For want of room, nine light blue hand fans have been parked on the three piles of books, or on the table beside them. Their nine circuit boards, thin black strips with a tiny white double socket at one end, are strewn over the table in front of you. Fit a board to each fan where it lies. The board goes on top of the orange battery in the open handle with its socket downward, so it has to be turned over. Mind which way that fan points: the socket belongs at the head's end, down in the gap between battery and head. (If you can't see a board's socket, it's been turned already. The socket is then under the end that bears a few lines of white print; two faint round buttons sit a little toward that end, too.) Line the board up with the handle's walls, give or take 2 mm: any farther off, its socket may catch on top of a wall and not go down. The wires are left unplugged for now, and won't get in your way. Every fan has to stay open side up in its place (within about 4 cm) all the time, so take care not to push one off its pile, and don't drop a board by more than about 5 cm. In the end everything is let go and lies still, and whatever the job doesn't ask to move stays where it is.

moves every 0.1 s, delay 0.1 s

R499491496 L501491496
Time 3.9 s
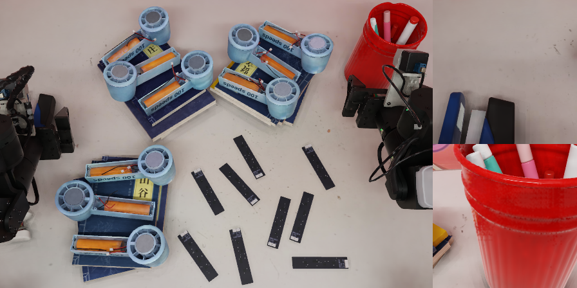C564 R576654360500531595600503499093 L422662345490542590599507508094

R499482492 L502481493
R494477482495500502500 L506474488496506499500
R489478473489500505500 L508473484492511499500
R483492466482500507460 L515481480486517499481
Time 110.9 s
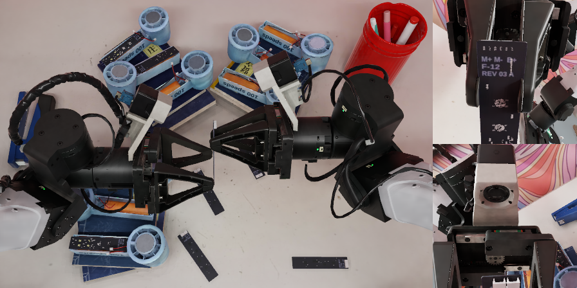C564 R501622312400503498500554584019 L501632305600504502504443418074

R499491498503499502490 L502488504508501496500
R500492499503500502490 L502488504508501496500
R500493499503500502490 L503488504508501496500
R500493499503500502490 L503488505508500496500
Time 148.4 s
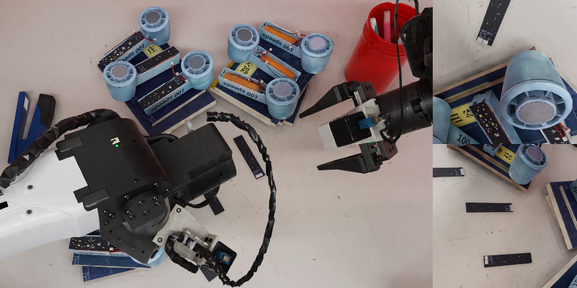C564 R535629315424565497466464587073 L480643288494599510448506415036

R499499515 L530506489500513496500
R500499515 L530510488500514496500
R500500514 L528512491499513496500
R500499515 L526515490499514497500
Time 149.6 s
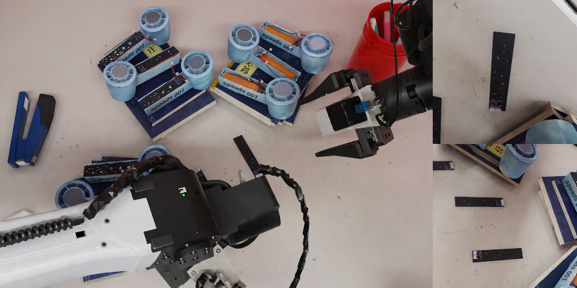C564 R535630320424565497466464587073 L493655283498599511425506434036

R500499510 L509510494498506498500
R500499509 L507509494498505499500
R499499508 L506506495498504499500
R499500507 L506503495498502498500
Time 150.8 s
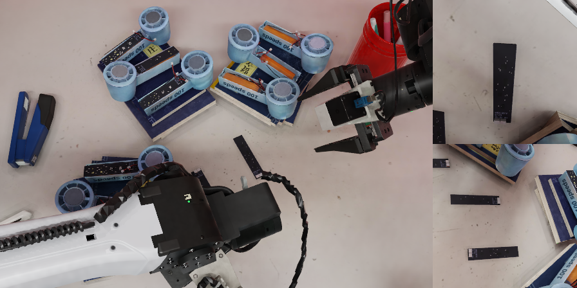C564 R535630322424565497466463586073 L494658283499599512422507438036

R500500502 L503500496
L502500497
hold
hold
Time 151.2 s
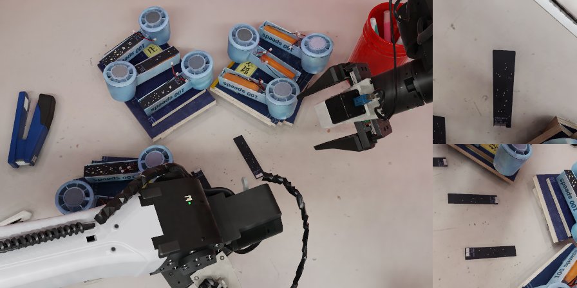C564 R535630323424565498466463586073 L495658282500599510421507439036

hold
L503511501498500501500
L505522502497500502500
L505533502496501502500
L504534501496501502500
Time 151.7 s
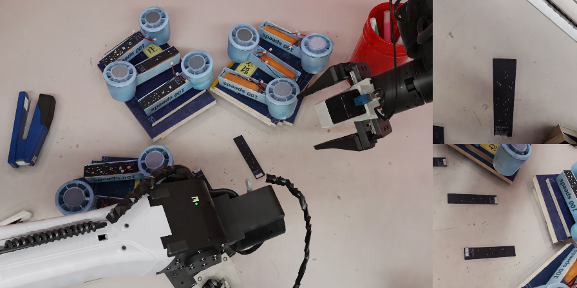C564 R535630323424565498465463586073 L496662281499600508421504439036

L504524501
L505517503498501499500
L504515504
L502516503
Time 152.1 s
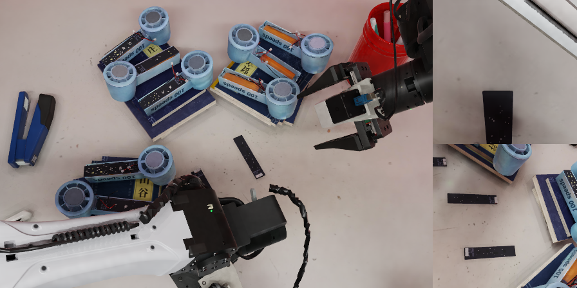C564 R535630323424565498466463586073 L497670280497600505419501441036

L500516503498500500500
L500513503
L501511504
L500510504
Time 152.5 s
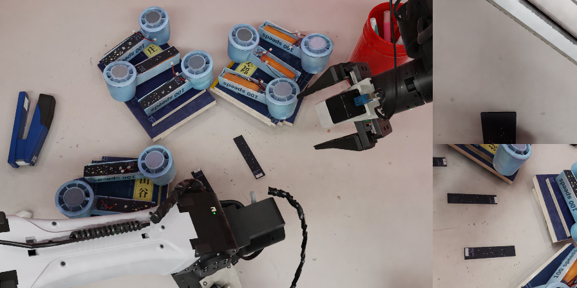C564 R535630323424565498466463586073 L497674280498600503419500442036

L500511503
L499510503
L499507503
L499504503
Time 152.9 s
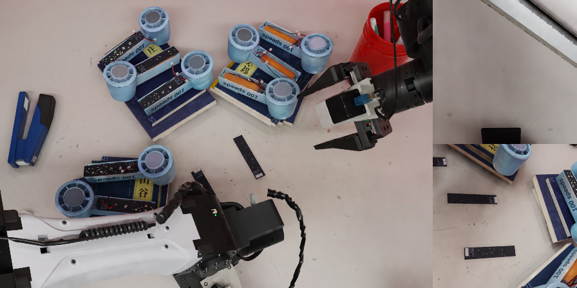C564 R535630323424565498466463586073 L497677281498600503418500442036

L498504503
L499504503
L498504503
L498504503
L498504503
L498504503
L498504503500498501464
L499504503500498501464
L498504503500498501483
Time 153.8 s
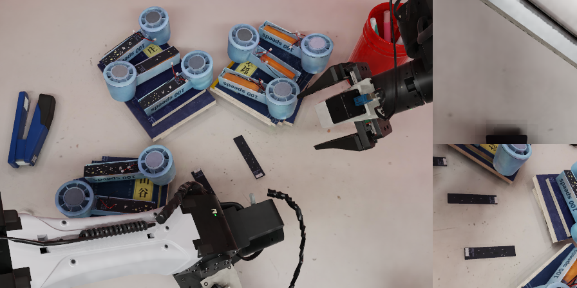C564 R535630323424565498466463586073 L497677280498600503418500442019

L498504503500498501483
L498504503500498501483
R494499506505500503500 L502492505501498497490
R488498511510499505500 L506480506503498492490
R483496516515498508500 L505473508502501487490
R482495516516498509500 L504468509501503482490
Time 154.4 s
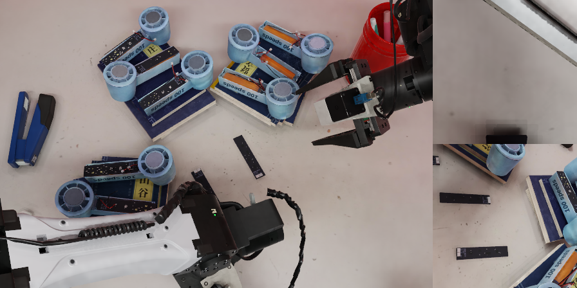C564 R534630325422563500467458584073 L498676281500600503418502442019

R480492516518498510500 L502467510500505479490
R479488515519498511500 L502470510500507478490
R479485514520497511500 L503472509499508478490
R480484513520496511500 L504472510500509478490
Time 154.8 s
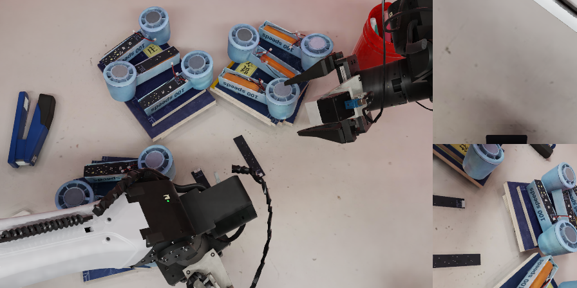C564 R530630329417556507469445577073 L496668284518598503418516444019

R480483512519496511500 L504472510500510478490
R481484510519496512500 L503472510501510477490
R480483507518495512500 L503471509501510477490
R481482505519495512500 L504470509501510476490
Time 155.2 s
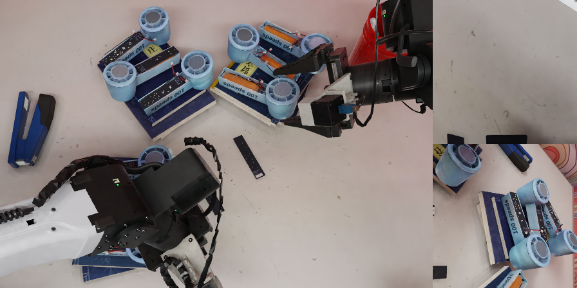C564 R525628333411545511473430566073 L494662287537593500420532450019

R481480504519494511500 L505469509502511476490
R481480502519494511500 L505470509502511475490
R482480500518493511500 L504470508503510475490
R483482497518493511500 L504469508503510475490
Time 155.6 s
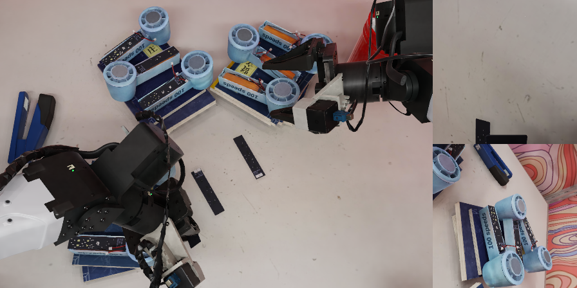C564 R521626334407536512477421556073 L493657291553585497424546454019

R484483495517493511500 L505467508504510475490
R484484494517492511500 L505466509504510474490
R484483492517492511500 L504466508505510474490
R485483491517492510500 L503466507505510474490
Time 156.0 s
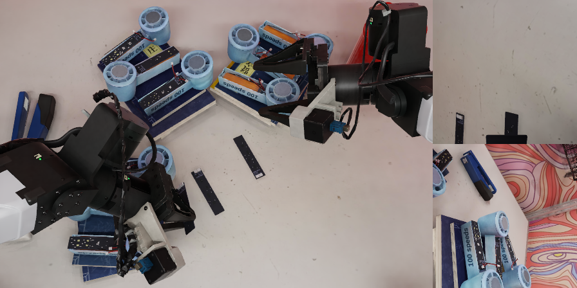C564 R517624333404525509481413545073 L492652295569573494432561458019

R486487489517492510500 L503465507505509474490
R486488488516491509500 L503464507506509474490
R487491486516491509500 L503464507506508474490
R488492486515491508500 L502463507507508474490
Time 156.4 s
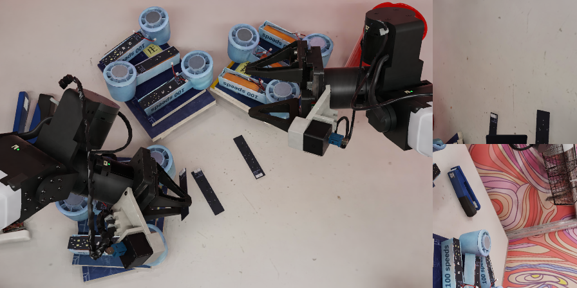C564 R513621329401515502487406530073 L491645299583555492446576463019

R489497484514491508500 L502464507508508474490
R490499484513491508500 L502464507509509474490
R490500482513491507500 L502465507512509474490
R491500481513491507500 L502466508514509474490
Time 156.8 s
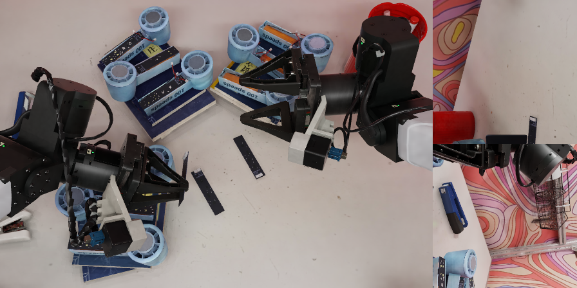C564 R511622326400509495491403521073 L491638301592538491461587470019

R492500479513491507500 L503466508516509474490
R493503478513491506500 L504465509517508474490
R494504477512491506500 L509465506518507474490
R494504476513491506500 L512464503519506474490
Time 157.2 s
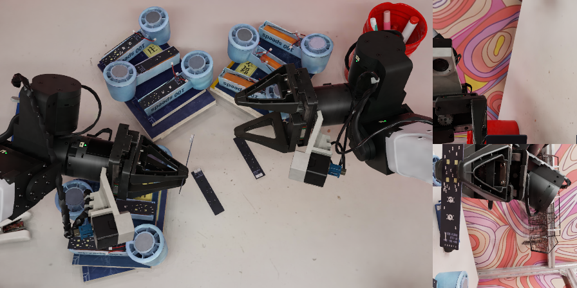C564 R509623319401503484495401510073 L492632304598515488483597484019

R490502481510494504500 L514468501516505481490
R486499487507497503500 L513468500514503486490
R484497493505500502500 L511472498511502490490
R486498496504502502500 L508480498507501494490
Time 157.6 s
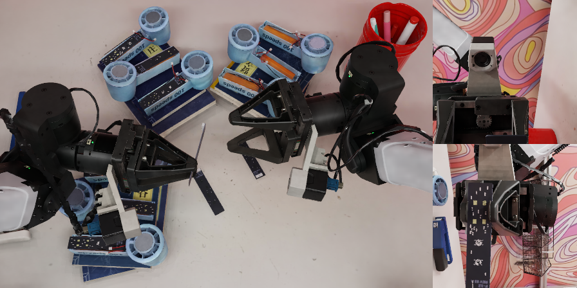C564 R507624314403502477497400504073 L496628305599504486495600494019

R488499500503504501500 L506488500503499497490
R488499502502505501500 L505492501
R488499502502505501500 L505493503
R487499503502505501500 L505493503
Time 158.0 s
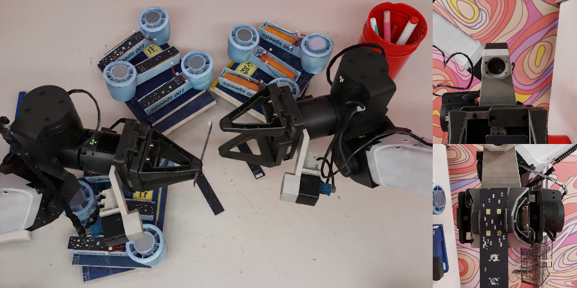C564 R504624312403501475498400503073 L497626304599501483498600498019

R489499504502505501500 L505493504
R491499505502505501500 L503493504501498498490
R494497505502505501500 L502493505501498498490
R495497505502505501500 L502494505501498498490
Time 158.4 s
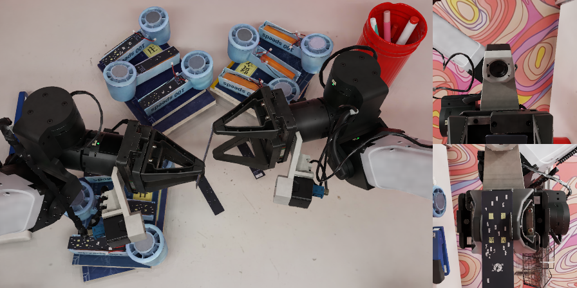C564 R502625312403502475498400503073 L498626303599501483498600498019

R495496505502505501500 L502493505501497499490
R495496505502505501500 L502493505501497499490
R495496505502505501500 L501493504
R495496504502505501500 L501493504
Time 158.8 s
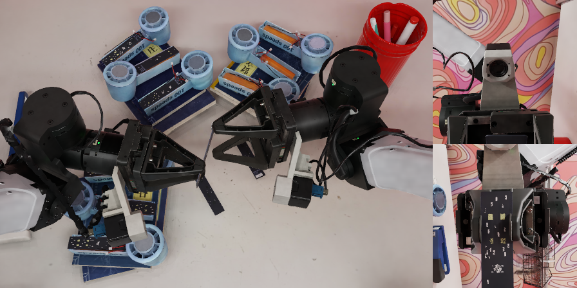C564 R502625312403502475497400503073 L498626304599501483499600498019

R495496504503504501500 L501493504
R495496504502504501500 L501493504
R496496504502504501500 L501493504
R496496504503504502500 L501493504
R495496504503504502500 L501493504
R495496504503504501500 L501493502
R496497504502504501500 L501493501
R496497504502504501500 L501493501
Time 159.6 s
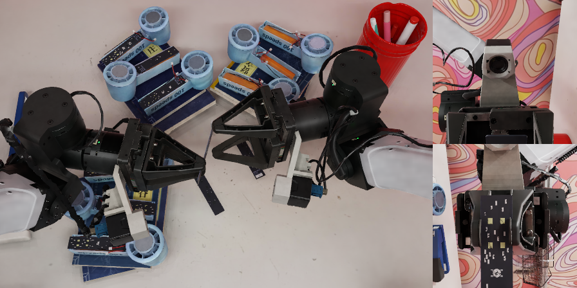C564 R502625312403502475498400503073 L498626305599501485499600497019

R496496504503504501500 L501494500
R496496504503504501500 L501494500
R496496504503504501500 L501494500
R496495504503505502500 L500494500
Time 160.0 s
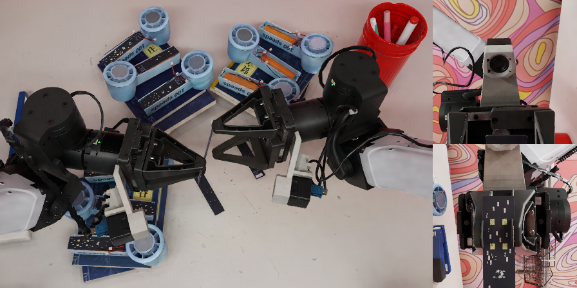C564 R502625312403502475497400504073 L498626305599501485499600497019

R495495504503505502500 L500494500
R496495503503504502500 L500494500
R497497502502503501500 L500494500
R497498502501503501500 L500494500
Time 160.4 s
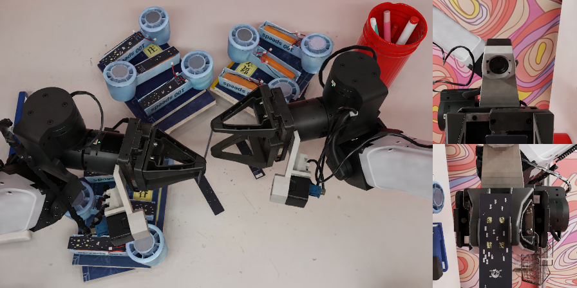C564 R501624312403501477498400502073 L498626305599501486499600497019

R497498502501503501500 L500495500
R498498502501503501500 L501496501
R497498502501503501500 L501497501
R497498502501503501500 L501497501
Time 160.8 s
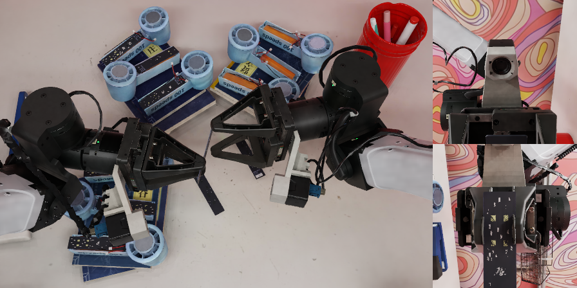C564 R501624312403501477498400502073 L498625304599501486499600497019

R495499502501503501500 L501497501
R492501502501503501500 L501497501
R492501502 L501497501
R493501503501503500500 L501497501
R496499504501503501500 L500498501
R497498504502503501500
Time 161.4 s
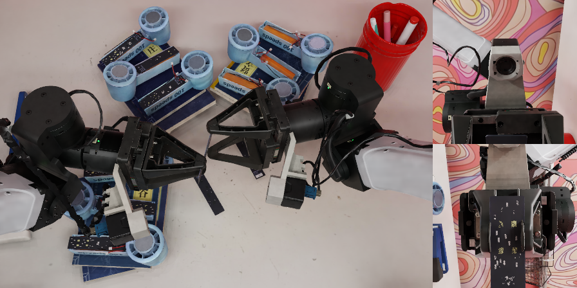C564 R500625312403501476498400503073 L499625305599501485499600498019

R497498503502503501500
R497498503502503501500
R497497503502503501500
R497498503502503501500
R497498503502503501500
R497497503502503501500
R497498503502503501500
R497498503502503501500
R497498503502503501500
R497497503502503501500
R497498503502503501500
R497498503
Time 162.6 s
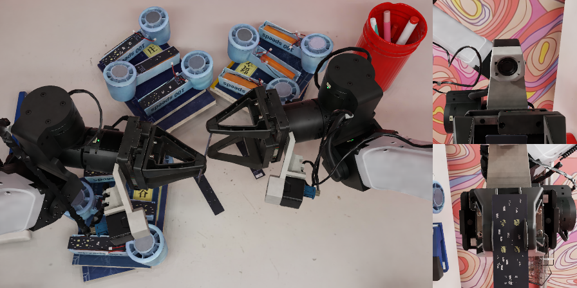C564 R500625312403501477498400503073 L499624305599500485499600498019

R498498502
R498498502
R498497502
R498497501
R498498502
R498498502
R498497501
R498497501
R498498501
R498497501
R498497501502501501460
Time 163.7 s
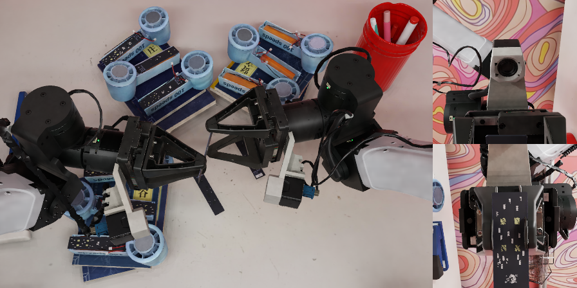C564 R500625313403501478498400503073 L499624305599500485499600498019

R498498501502501501460
R498498501502501501460
R498498501502501501466
R498499501501501500475
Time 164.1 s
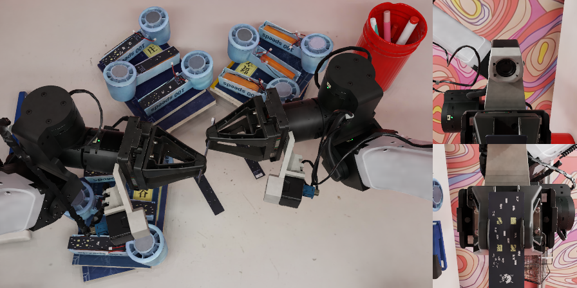C564 R500625313403501478498400501022 L499625305599501486499600497019

R498501501500501500482
R498501501500501500482
R498501500500501500482
L500499500501500499514
L500499500501500499514
L500499500501500499512
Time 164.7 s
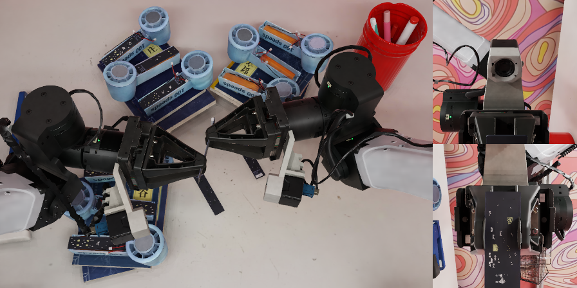C564 R499624313403501478499400501019 L499624305599500486500600498025

L500502500
L500504500
L500504500
R506501503 L492504502
R513501506500502500490 L484504504
R513501505477502495490 L482506504493499508500
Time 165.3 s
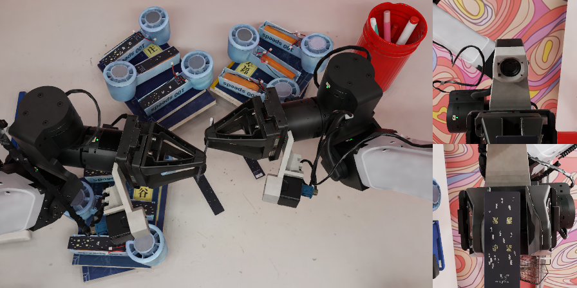C564 R499624313402501478499400501018 L498623305599499486501600501031

R511501502454501490490 L483508502489499514500
R507501499435499487490 L491512497484500518513
R505500497426499486490 L496521495480501521513
R509500501439502484490 L498536494474499525507
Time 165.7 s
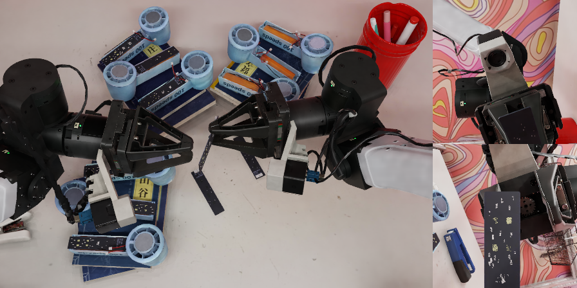C564 R500625315402501480490412547018 L494619308599509489491600498044

R512501506456504482490 L498540493473497526500
R514498511470506480490 L499539493475495526500
R514498513477507480490 L500538492476495526500
R515507510478508478490 L500535492480494525500
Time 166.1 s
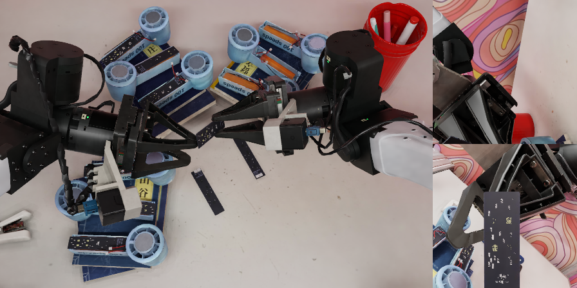C564 R502623319402510484481434572018 L495625309596525491474595483044

R515515507478508478490 L500532493483494525500
R515514507479509478490 L500531493487495524500
R514514508480510479490 L500529494489496524500
R512514509480511480490 L499529494490496523500
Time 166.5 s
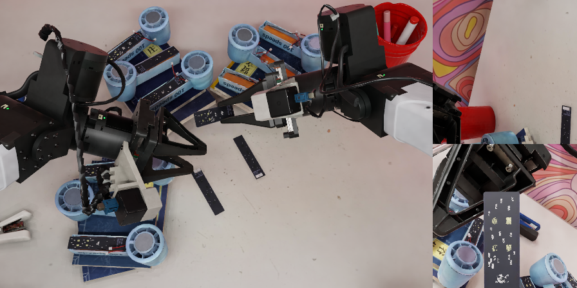C564 R504624323405528490476450584018 L496630309590543493457586472044

R511512510481511480490 L499528494492496523500
R510510512482512481490 L499528493492496523500
R510507513483513482490 L499527494492496523500
R510508512483515482490 L498527495492495524500
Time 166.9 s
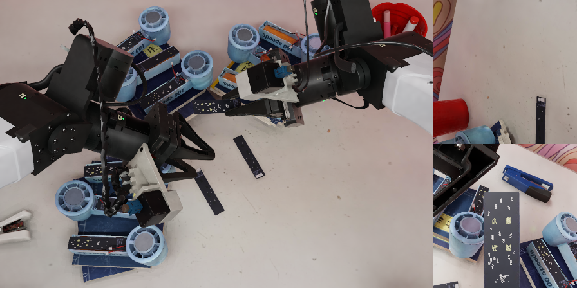C564 R506627328411546495478467592018 L498634309581559495443576469044

R510508512483516483490 L497526494492494524500
R509507512483517483490 L496526493493494524500
R508507512484517484490 L495526493493494524500
R508506513485518484490 L494527494493494524500
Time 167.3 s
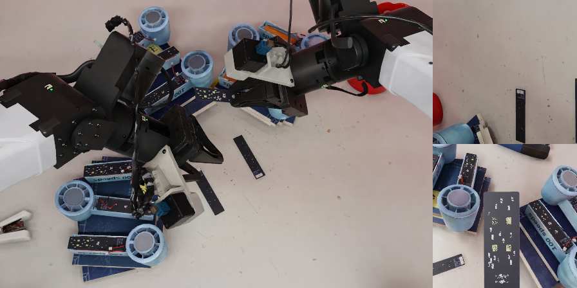C564 R508629334421561502488482598018 L500638309568573498431564467044

R508507513486519485490 L494526494493493524500
R508507513487520485490 L493526493494493524500
R508507513487521485490 L493525492494493524500
R509507513488521486490 L492525492495493524500
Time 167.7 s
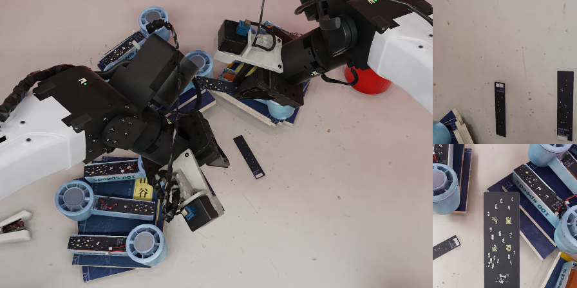C564 R509631339433574508503493600018 L502642310554584501422550463044

R509506513489522486490 L491525493495493524500
R510508513490522486490 L490525493495493524500
R510507513491523486490 L489525493495493524500
R510508511492522488490 L488524492496493523500
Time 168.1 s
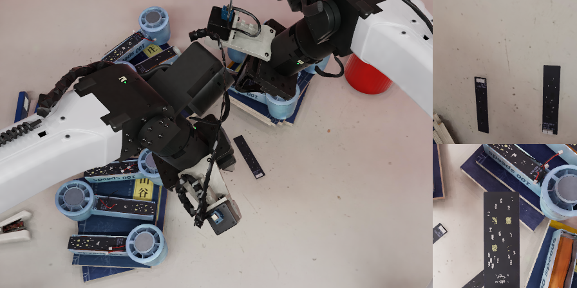C564 R511634344448584513522498598018 L503646310538592505416537459044

R510508509493520490490 L487522491496494522500
R509506507495518491490 L487519491496495520500
R506503505496513495490 L487515492495496516500
R505502504497512496490 L486515491495496515500
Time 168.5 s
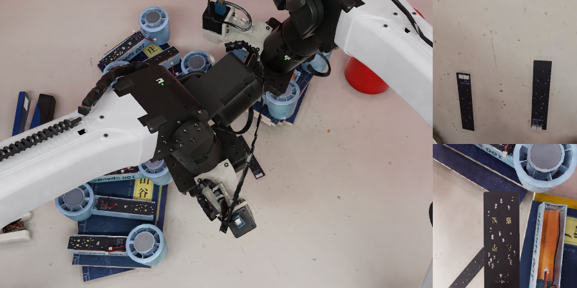C564 R514637347462591517539499592018 L504649310525597508414525455044

R505502504498512496490 L486516491495496515500
R505503506498512495490 L488517490495497516500
R504503505498512496490 L488517490495497515500
R502501504498509498490 L488514490495498513500
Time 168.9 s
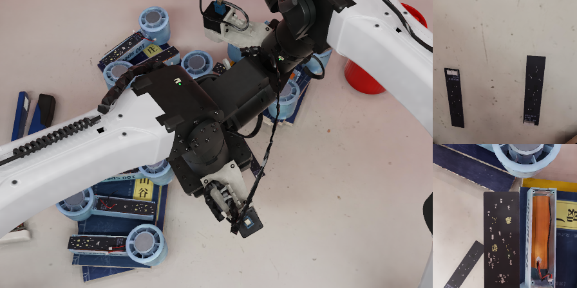C564 R515639348470593520548497588018 L504651311516598509414519453044

R502499502499506499490 L487512490495498511500
R500497502499503501490 L488509490495499509500
R499496501 L489510490494500508500
R498496501 L489510489494500507500
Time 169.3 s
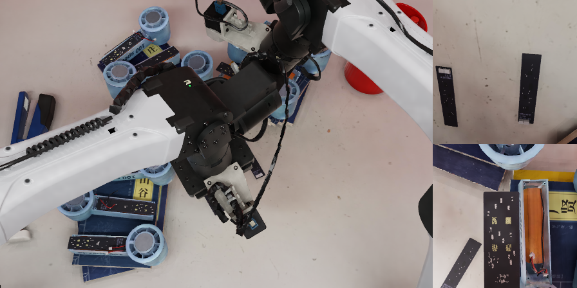C564 R516640349474594521552496585018 L503652311512599510414516451044

R498496501 L490510489494500507500
R498496501 L490510490494500507500
R498496501 L490510490494500507500
R498497501 L490510489494500507500
R498497501 L490510490494500507500
R498497501 L490510490494500507500
R498498501 L490510489494500507500
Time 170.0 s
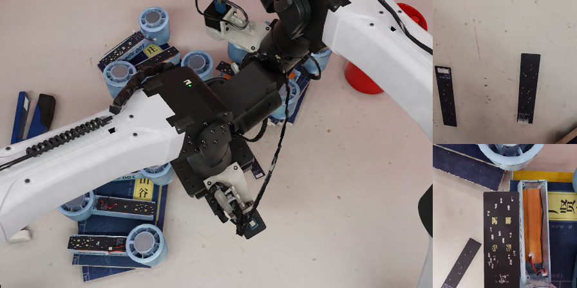C564 R516639349474594521553496585018 L503652311512599510414516451044

R498498501 L490510490494500507500
R498498500 L490510489494500507500
R498498500 L490510490494501507500
R498498500 L490510490494501507500
R498498500 L490510489494501507500
R498498500 L490510490494501507500
R498498500 L490510490494500507500
R498498500 L490510489494500507500
L490510489494501507500
L490510490494501507500
